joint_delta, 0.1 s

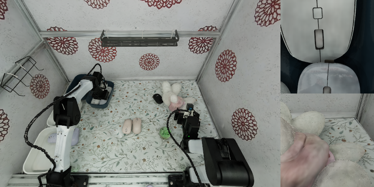R joints -4 86 13 55 7 -2, 361 -346 123, 95 -18 -24, -17 -98 7, 91. L joints -8 146 128 -61 6 1, 528 208 32, 18 -14 -97, -20 -97 10, 54. Camera -59 -62 796, 64 0 -77, -1 -100 0

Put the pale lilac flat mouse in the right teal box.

L500500499501500498488
